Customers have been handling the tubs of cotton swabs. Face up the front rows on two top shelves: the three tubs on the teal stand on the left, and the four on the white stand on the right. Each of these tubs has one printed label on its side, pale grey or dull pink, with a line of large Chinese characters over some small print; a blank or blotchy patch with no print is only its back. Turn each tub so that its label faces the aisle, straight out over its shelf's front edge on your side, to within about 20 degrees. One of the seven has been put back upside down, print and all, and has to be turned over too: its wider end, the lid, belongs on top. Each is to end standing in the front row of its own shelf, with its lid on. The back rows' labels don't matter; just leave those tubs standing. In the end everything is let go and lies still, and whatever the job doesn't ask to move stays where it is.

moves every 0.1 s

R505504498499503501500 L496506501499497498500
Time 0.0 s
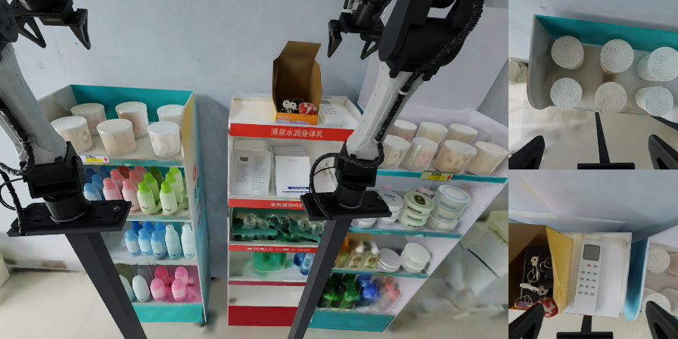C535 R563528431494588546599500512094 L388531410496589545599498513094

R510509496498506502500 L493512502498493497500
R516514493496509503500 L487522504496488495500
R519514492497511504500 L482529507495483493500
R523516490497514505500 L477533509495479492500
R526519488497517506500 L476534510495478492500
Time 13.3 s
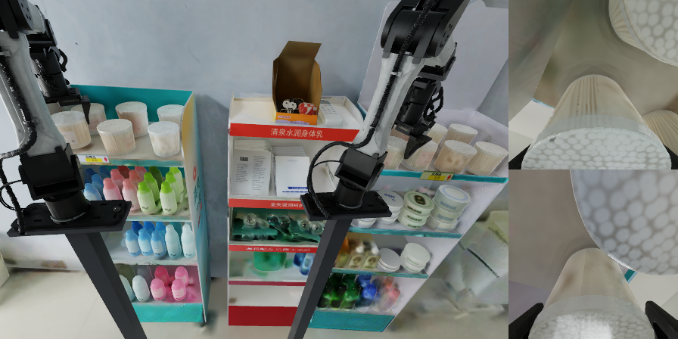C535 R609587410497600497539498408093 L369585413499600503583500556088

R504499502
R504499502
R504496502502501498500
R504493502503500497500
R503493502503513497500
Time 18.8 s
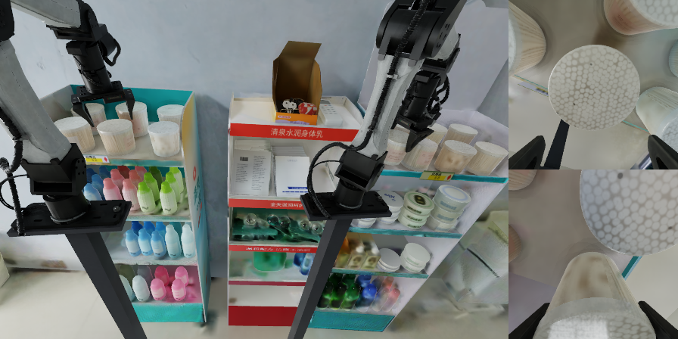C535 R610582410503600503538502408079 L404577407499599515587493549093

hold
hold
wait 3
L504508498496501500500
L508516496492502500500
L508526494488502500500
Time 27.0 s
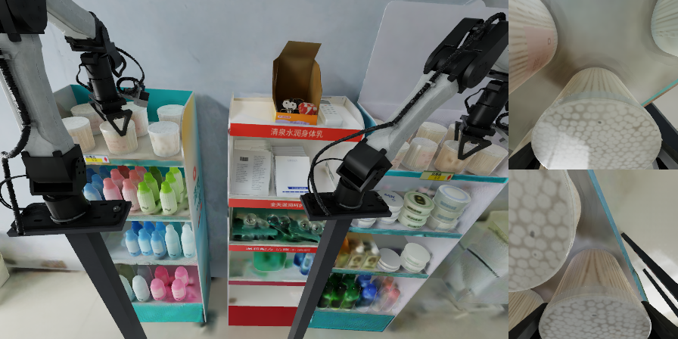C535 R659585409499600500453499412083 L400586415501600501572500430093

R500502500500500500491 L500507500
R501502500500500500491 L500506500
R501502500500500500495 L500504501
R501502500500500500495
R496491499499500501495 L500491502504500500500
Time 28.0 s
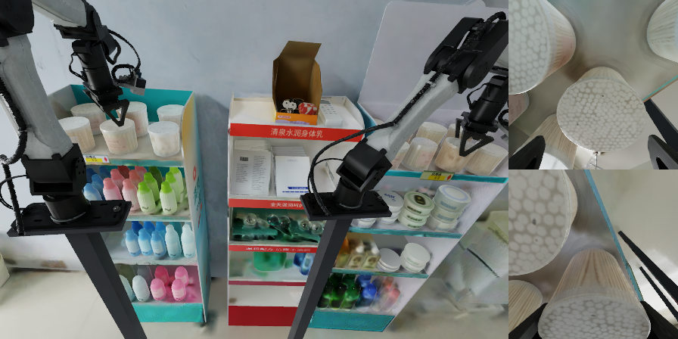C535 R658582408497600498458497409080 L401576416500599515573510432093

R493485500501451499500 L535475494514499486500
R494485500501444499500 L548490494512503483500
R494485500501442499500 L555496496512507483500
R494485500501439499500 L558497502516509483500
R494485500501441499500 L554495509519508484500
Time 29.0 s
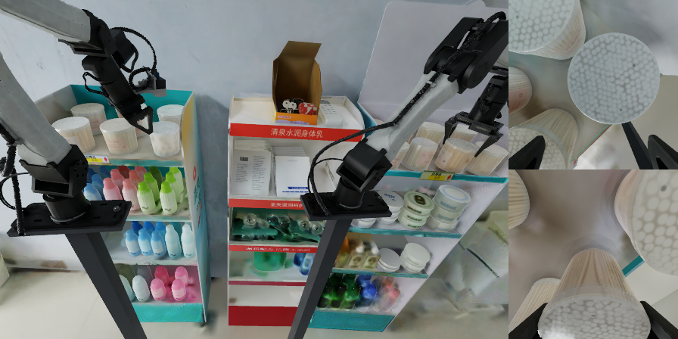C535 R658582408497600499567501426080 L424580410522593529569506428093

R494485501501458499500 L526490511514505490500
R495485501501447499500 L521487513513504491500
R495485500501435499500 L517485512512504492500
R495485500502423499500 L515484511511504493500
R495485501502417499500 L514485509510504494500
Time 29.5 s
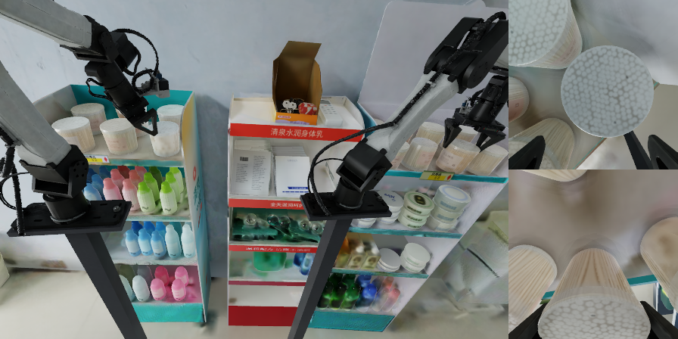C535 R658582408497600499599503484080 L426581411524591532569507428093

R495485501502414499500 L514486508509504494500
R495485502502413499500 L514486508509504494500
R495485501502424499500 L512487507507503495500
R495485501502435499500 L508492505505502496500
R496488502502456498500 L504496503502501498500
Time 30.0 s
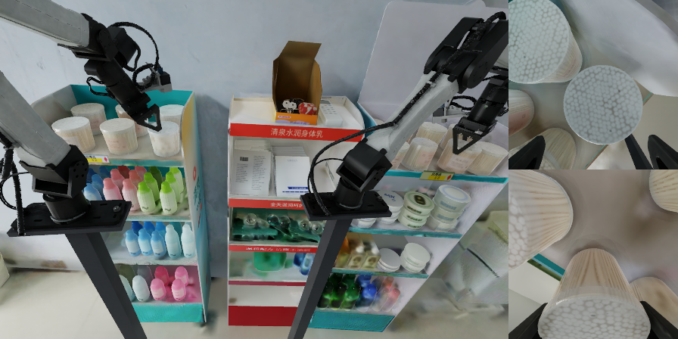C535 R658582408496600499576504565080 L430577412530588538567509426093

R496491502502472497500 L501499502
R497494503502484496500
R498496503503490495500
R501493505504493493500
R501491505504495493500
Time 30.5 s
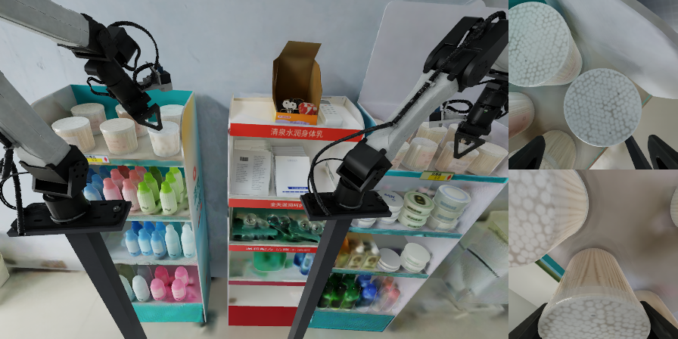C535 R657585407496600499565503576080 L430577413531587538566509426093

R502490505503496494500
R502490505503496495500
R502490505502496495500
R502490505502496495500
R502490505503496495500
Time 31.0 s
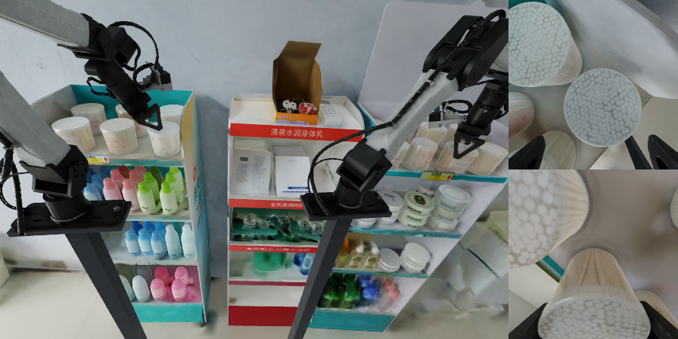C535 R657585407497600499564502577080 L430577413531587538566509426093

R502490504503497495500
R503490504502497496500
R502490503502499497500
R500491502
R499491502
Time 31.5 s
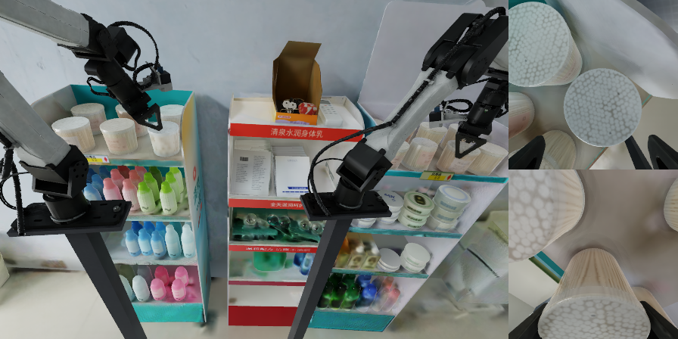C535 R658583408501600501562498578080 L430577413531587538566509426093

R498494501
R498497501
R498499500
hold
hold
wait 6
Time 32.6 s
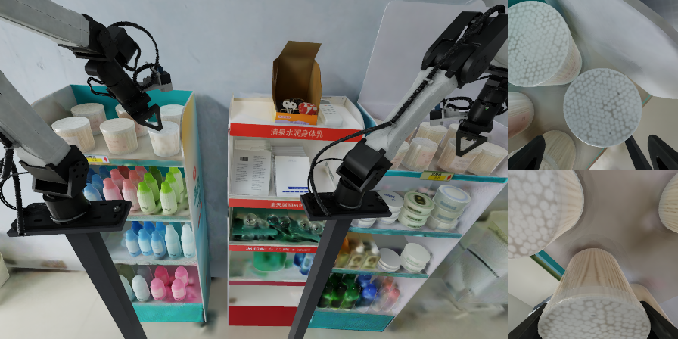C535 R658582408502600502562498579080 L430577413531587538566509426093

hold
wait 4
L496507496498498500500
L492514493496497501500
L492524492491497501500
L491534490487497502500
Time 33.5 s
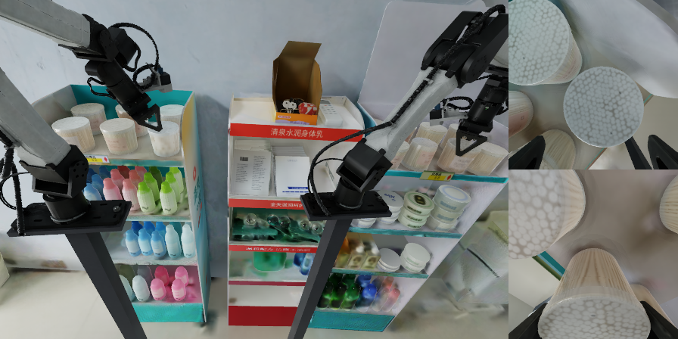C535 R658582408501600502562498579080 L429579413530588536567507426093

L495537492486498502500
L500531494488500502500
L508520501492503501500
L515511508495505501500
L520502515499506500500
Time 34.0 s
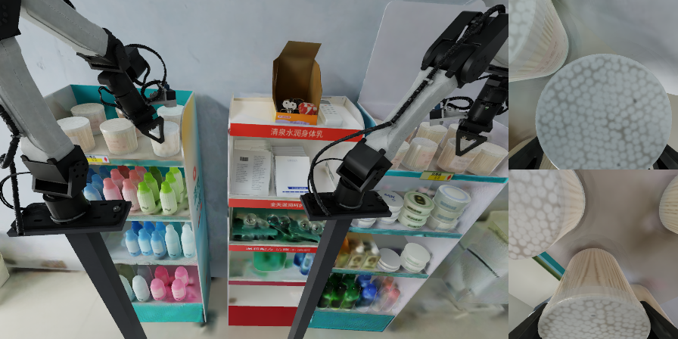C535 R658582408501600502562498578080 L430589412528593523567498425093

L523499517500507500500
R498505503499499501500 L518500512500505500500
R495510505498498502500 L514502508500504500500
R495512505498498503500 L508502503
R496513504498498503500 L505502502
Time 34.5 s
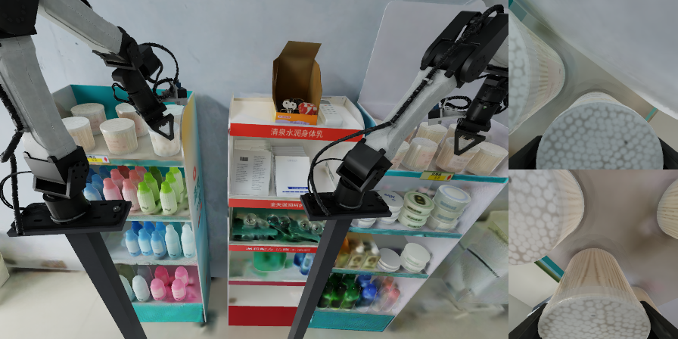C535 R657582409501600502561498579080 L436588418530593521561498421093

R497513501498499503514 L504501501500501500495
R498513499498500503514 L503501501500501500495
R498513499498500503510 L503501500500501500491
R498513499498499503500 L502502500500501500491
R498513499498499503500 L502502500500500500491
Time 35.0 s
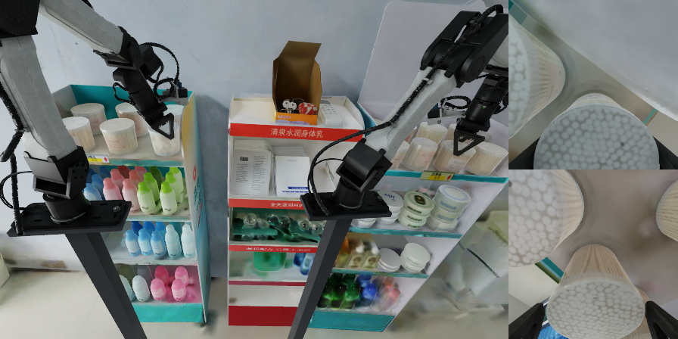C535 R657582409501600502561498579093 L437588418530593521561498421086

R498513499498499503500 L502502500500500500495
R498513499498499503500 L502501500500500500495
R498502499499499500500 L496496498502499500495
R499489499501499497500 L490490497504497499506
R499472500503500493500 L486489493504495498500
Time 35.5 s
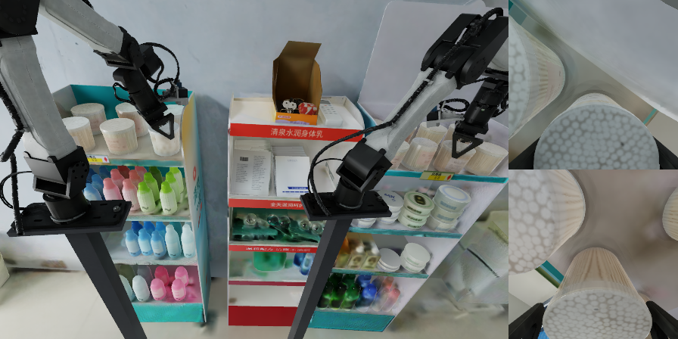C535 R657584409499600501561500579093 L437588418530593521561498421086

R499457500505500490500 L483488489504494498500
R499458500506520490500 L486489488502501497500
R499464499506540493500 L491491490501509497500
R498476499507560497500 L496494490500517497500
R497486499507572500500 L500493490500521497500
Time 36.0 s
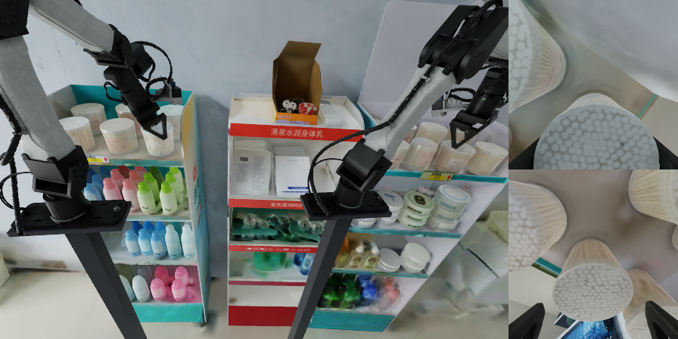C535 R657577410506600504585493553093 L433587415530593520557500418086

R497487499508579501500 L501492493500523497500
R497487499508582501500 L501493496500524497500
R498487499508578501500 L501494496501525497500
R498487499507573500500 L501494496501525497500
R503477499511555496500 L500494497502521497500
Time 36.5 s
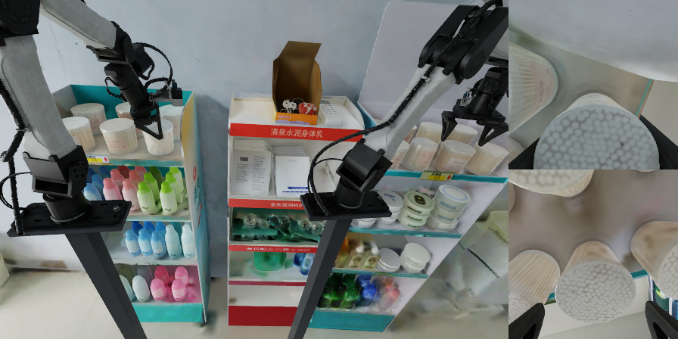C535 R657577410506600503594495466093 L433586416534593513532502405086

R509467499515538490500 L499494500502516498500
R523468500518526485500 L498494499502511497500
R538469502521520481500 L499494497500506497500
R555476503523518479500 L499494496499504496500
R558483503522515479500 L500494496499502496500
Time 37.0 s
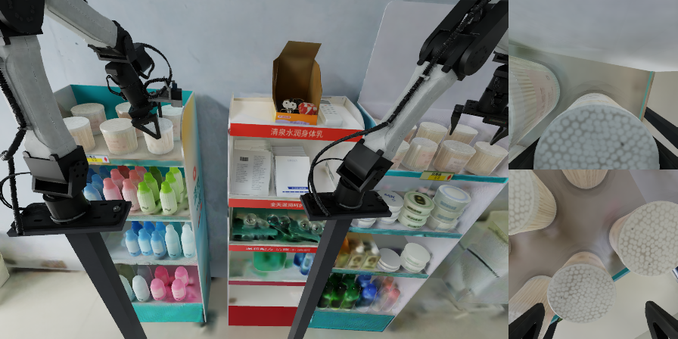C535 R663573409517597515578496438093 L432586417534593512522505402086

R546484505518511482500 L500494496499501496500
R542487507516508483500 L500494495499501496500
R539489508515506484500 L500495496499501496500
R538490505515506484500 L501495497
R536492503513506486500 L502495498
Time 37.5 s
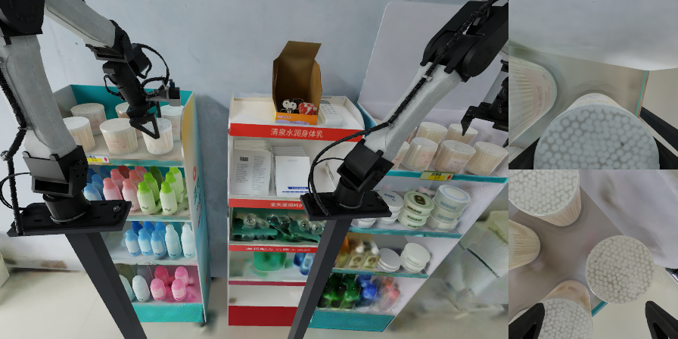C535 R673574410529592527572497431093 L432586416537592510521502402086

R531491502511505487500 L502496500
R529490503510504488500 L501497500
R526494502509503489500 L500497501
R525495501508503490500 L500497501
R524497500508503490500 L500497501
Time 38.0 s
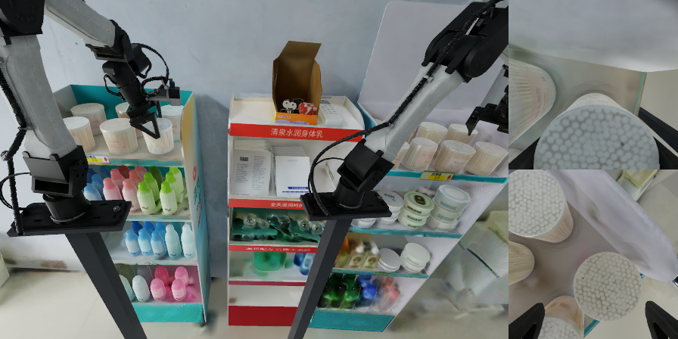C535 R678574411536588532570498428093 L432586416538592510520502402086

R524498500508503490500 L500497501
R523499500507503491500 L500498501
R521497500506503491500 L500498501
R519495500505502492500
R516494500504502493500
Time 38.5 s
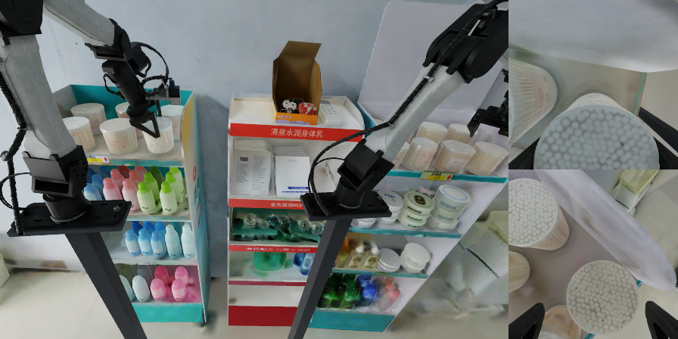C535 R681575411538586535569499427093 L432585416538592510520503402086

R515494499504502493500
R515494499504502493500
R515494499504502493500
R513494499503501494500
R511494500502501495500
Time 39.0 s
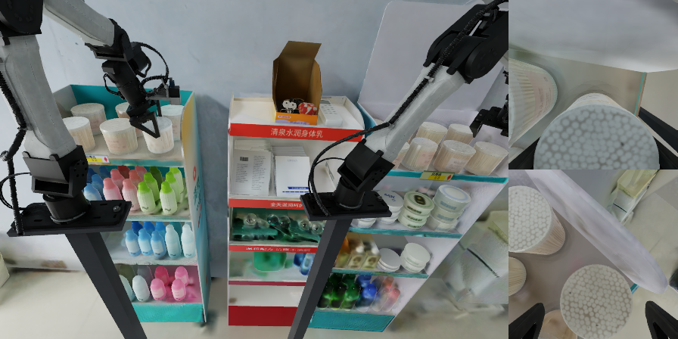C535 R683575410541584536567498426093 L432585416538592510520503402086

R508495501502500496500
R504497502
R502499501
hold
hold
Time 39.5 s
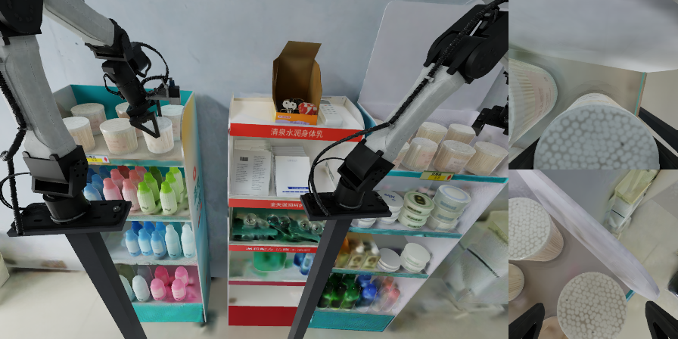C535 R685574411544582537567497426093 L432585416538592510520503402086

hold
R498508500499500502500
R497516500499500504500
R497526500498500506500
R498534500497500508500
R498531501498500507500 L498505499498499501500
R498525500498500506500 L496510498496499501500
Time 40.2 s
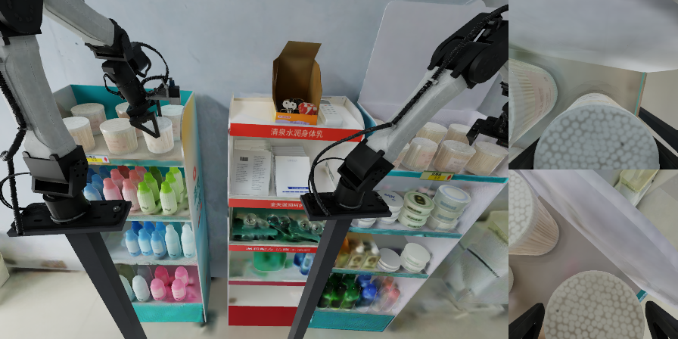C535 R684583411538585536567500426093 L432585416538592510520503402086

R499512501499500503500 L497512498495499501500
R499505501 L497513498495499501500
R500502501500500501495 L497513498495499501514
R500501501500500501495 L497513498495499501508
R500501501500500501491 L497513498495499501506
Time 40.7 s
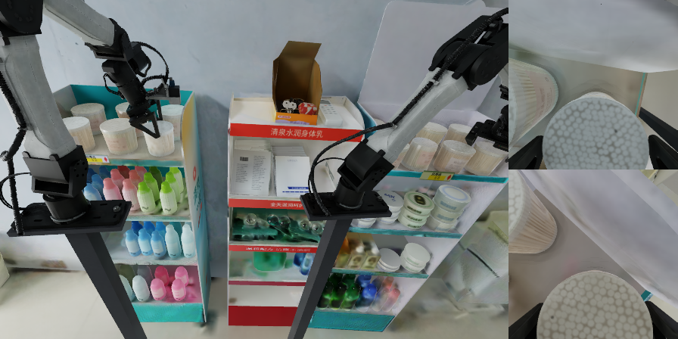C535 R684586411537586535567501426088 L432585416538592510520503402093

R500501501499500500491 L497514497494499501500
R500501501499500500491 L497512497495499501500
R500500501500500500491 L497508498497499501500
R500500501500500500491 L498503498
R500500500499500500491 L498502498
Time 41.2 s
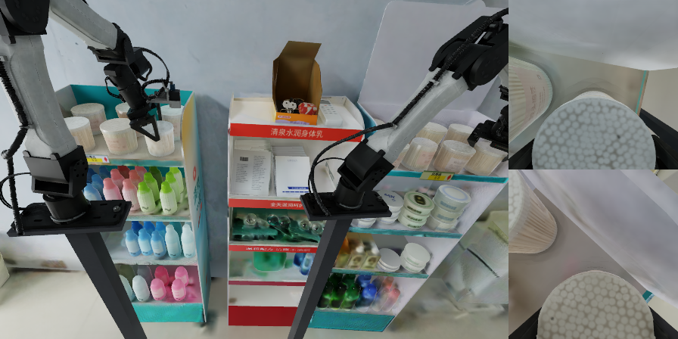C535 R684586411536586535567502426077 L432588416537592507521499402093

R500500500499500500495 L499502498
R500500500499500500495 L499502498
R503490495499502497495 L499494498502500500500
R505480490499503494506 L499485498506500500500
R506479489498510493500 L499470499512500499500
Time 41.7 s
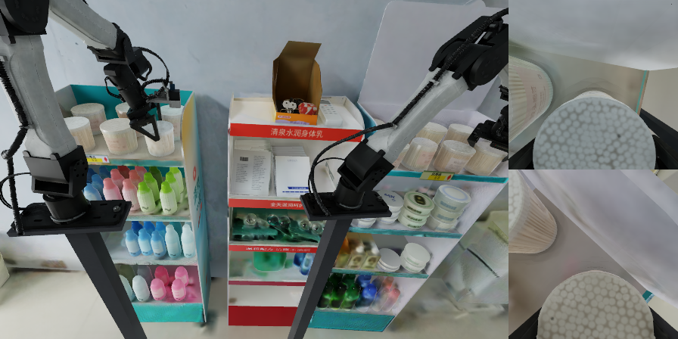C535 R684586411536586535567502426077 L432587416537592509521500402093

R508479488498518493500 L499456498517500499500
R507479489498517493500 L499463497515500499500
R505479490498520493500 L499473496506496504500
R502480492499521494500 L498484496496491509500
R501480492499525494500 L498489500492487514500
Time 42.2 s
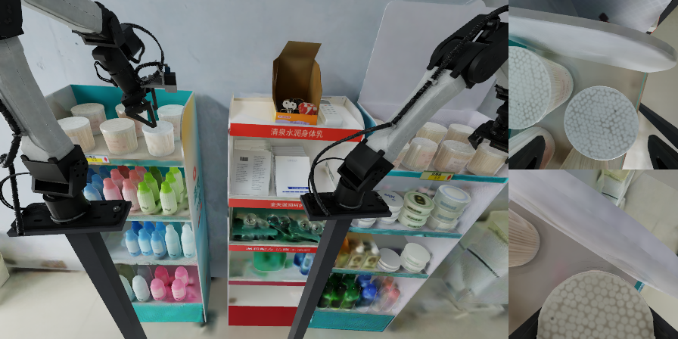C535 R685586409543587526550501414077 L431575417534592521526512404093

R501480492499526494500 L499490506492486515500
R500481492499527494500 L497502509491484516500
R499482492498528495500 L494511510490482517500
R497483490498528496500 L494513511492483517500
R495485489497526497500 L495510511494485516500
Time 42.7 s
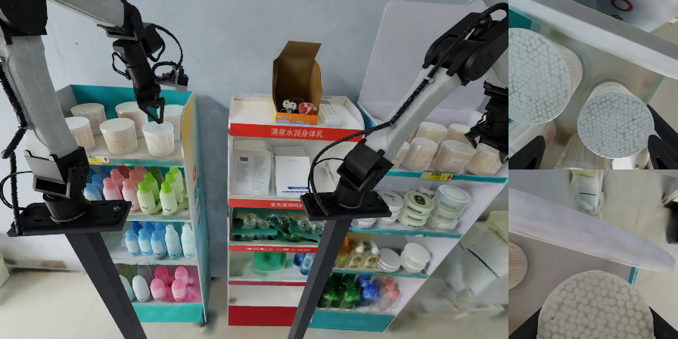C535 R685586408549587511523499403077 L431576422514598515541508409093

R495486489497521498500 L496505508497489512500
R495485489497521498500 L496500504497473505500
R495485489497523498500 L497498500497456500500
R496485490497525498500 L499497499497439495500
R497485492497526497500 L500498500496429493500
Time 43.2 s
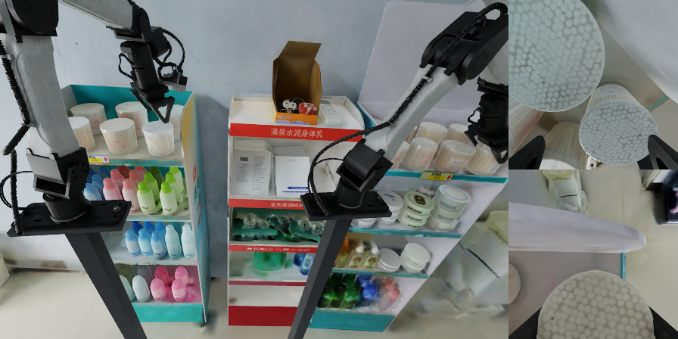C535 R683585407549587498498498400077 L430578423507599513577503436093

R498488492497527497500 L501498500497429492500
R497490491496527498500 L502498500497432493500
R496491490495528499500 L502497500498452496500
R496490489495528499500 L502498500499472499500
R496489490496527498500 L501497501500486501500
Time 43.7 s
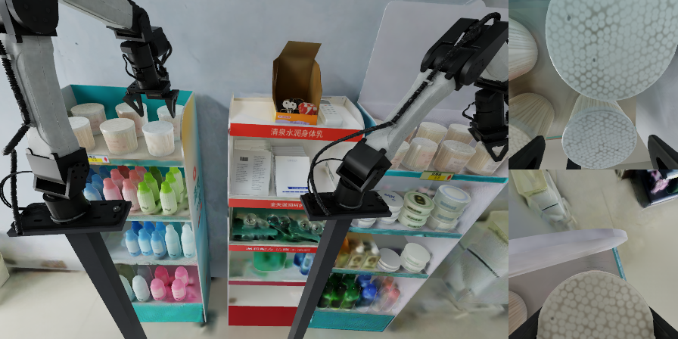C535 R684584408547587483468499405077 L430578423507599513600494495093

R496488490497527497500 L501498501501494502500
R497489492498522497500 L501498501501498502500
R498489494498517497500 L501498501
R498490495498512497500 L501498501
R498489494497508498500 L500498501
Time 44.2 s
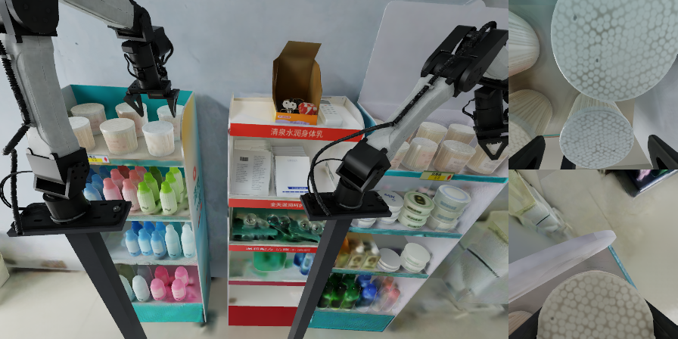C535 R685584409544587477449503414077 L431577423505599514600495499093

R497490494496505498500
R497489493495503498500
R496490493494502499500
R496490493494502499500
R497490493494501499500
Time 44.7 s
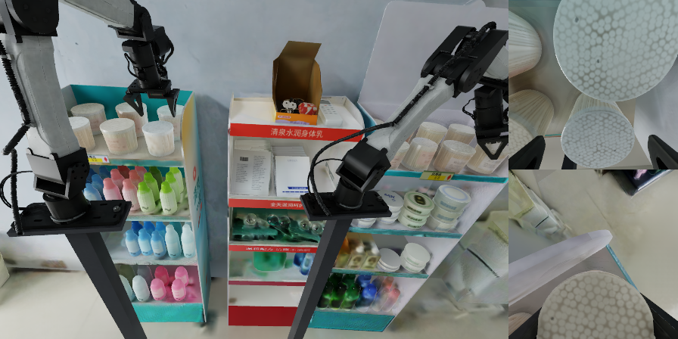C535 R685583409544587475446503416077 L431577423504599514600496499093

R498491494495501499500
R499493496496501499500
R499494497
R500496499
hold
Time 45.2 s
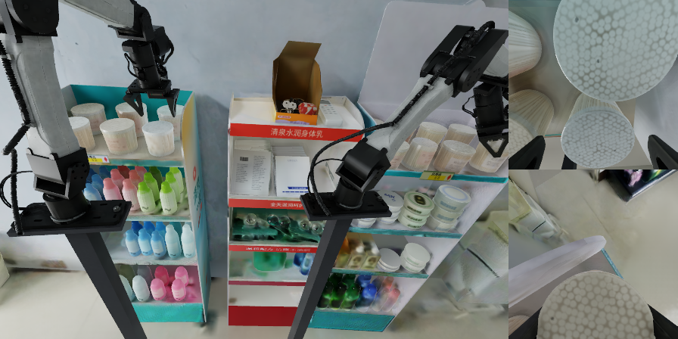C535 R685581408545585471445500416077 L431577423504599514600496499093

hold
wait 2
L503500503
L505501506
L505508511498500501500
L503517513495499501500
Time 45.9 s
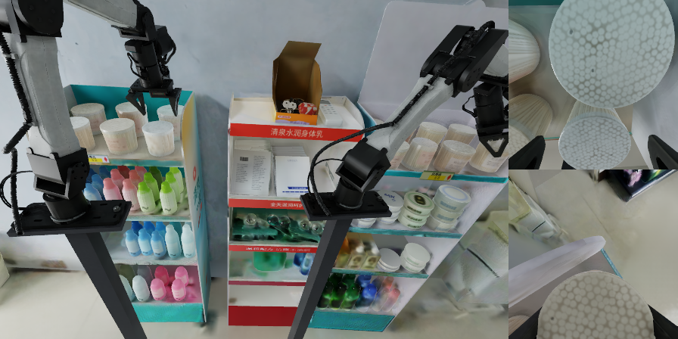C535 R685581408545585471445500416077 L432578426504599514600496498093

L501526511492499502500
L499530507491499502500
L498526500492499502500
L498521494493499502500
L498511486495500501500
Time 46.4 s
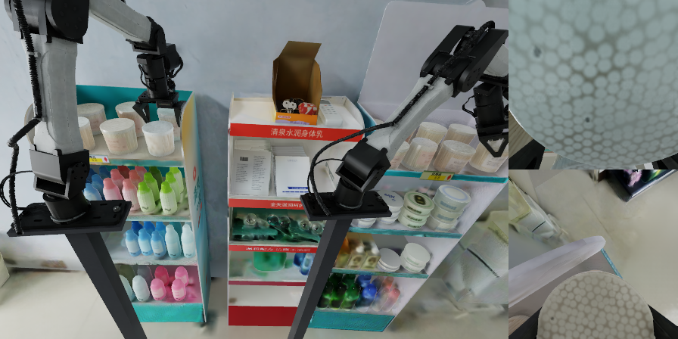C535 R685581408545585471445500416077 L432587428502600504600499499093

L497507478496500501500
L496506469495501501500
L497503465496502501500
R500509500500499502500 L499494473
R500518500499499503500 L499491480
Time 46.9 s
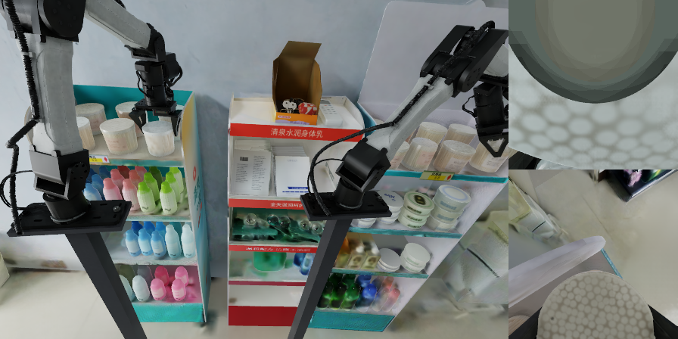C535 R685581408545585471445500416077 L432590419500600497600500496093

R499520500498499504500 L499493486
R499521500498499504500 L498496489
R499517500498499503518 L499497491500500500495
R499511500499499502518 L499497493501500500495
R499508500500499502512 L499497493501500500491
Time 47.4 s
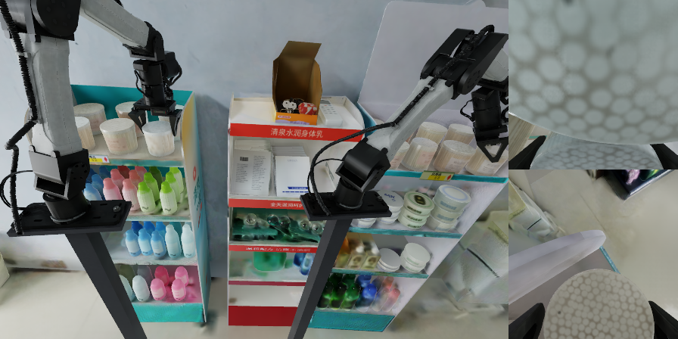C535 R684585407542585470445498416093 L432590417500600497600500496088

R499508500 L499497493501500500491
R499508500 L499496495501499500491
R499508500 L499496497501499500491
R499508500 L500497500501499500495
R499507500 L499498500501499500495
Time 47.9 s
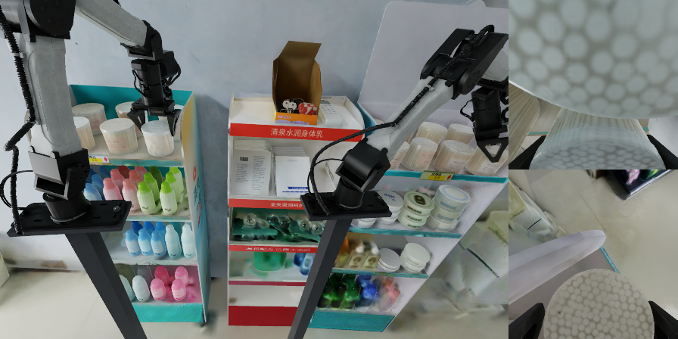C535 R684585407542585470445498416093 L432589416500600498600500496086

R499501500500500500500 L497485496499499500495
R499494500501500499500 L495471491498500500506
R499490500 L495465490
R499476500503500495500 L495466495
R500461500505500493500 L496474497500499500500
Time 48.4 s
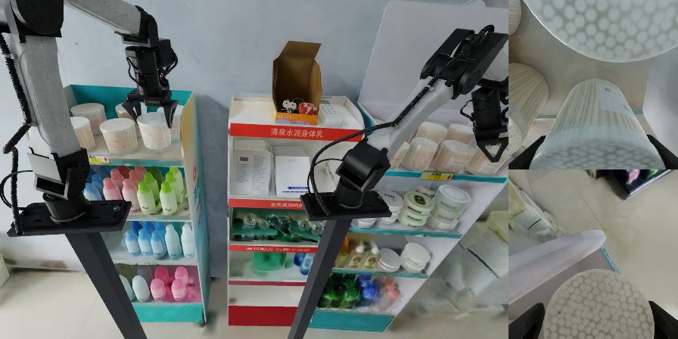C535 R684585407542585470445498416093 L431580414500600498600500496086

R500453500506500491500 L496483498
R488445501508498496495 L497489499499519500500
R475442503511497503495 L497491502500538499500
R476453502509497505493 L498492503500536499500
R466466502508496508500 L499492504501542499500
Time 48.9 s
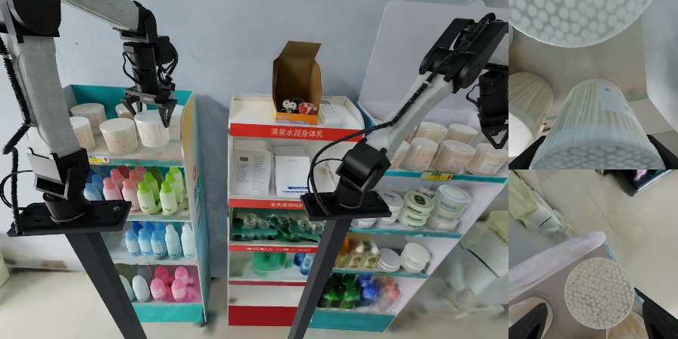C535 R682573409543587478447505415087 L430579412499600497595500470086

R456478501507495510500 L499492504501547499500
R447484501507494511500 L499493505501552498500
R442486503508493512500 L498493505501555498500
R442486506509493512500 L499493504500558498500
R445488507509493511500 L499493504500557498500
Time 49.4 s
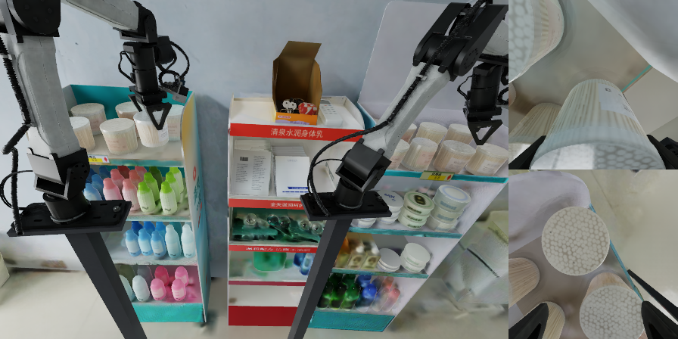C535 R665572410532594487452504413086 L430579412499600496562497421086

R444490506509493512500 L499493504501558498500
R443492505509493512500 L499493505501559498500
R444492505509493512500 L500493504501558498500
R444495505509494512500 L500493504500562498500
R443498505509493512500 L500493504500565498500
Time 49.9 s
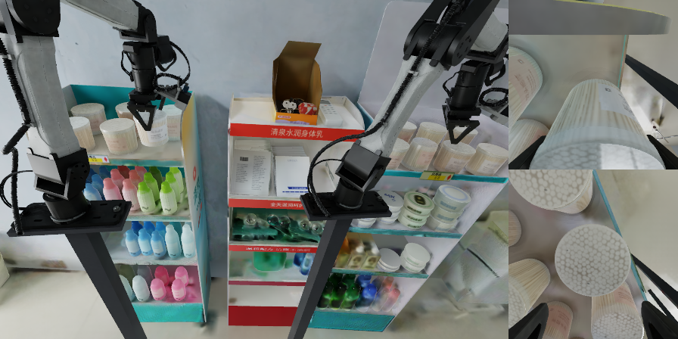C535 R648574412519598497457505410086 L430578412499600496497496400086

R450498504508494510500 L500494505500558498500
R458497504508495508500 L500494504500557498500
R466495505508496506500 L500494504500556498500
R476493504507497504500 L501500510503542498500
R484491504506498502500 L503505515505527498500
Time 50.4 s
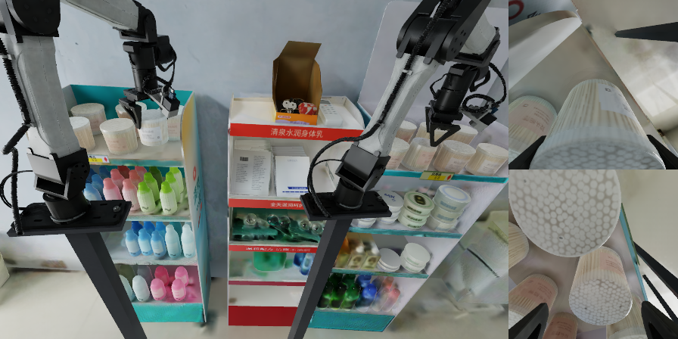C535 R636577413508600502460505408086 L430578413499600497440497420086

R490489503505499500500 L504509519507515497500
R491489502504499500500 L503511517506508497500
R492489502504499499500 L501512509504505498500
R492489501504499499500 L500511504502503499500
R493490501503499499500 L500510501
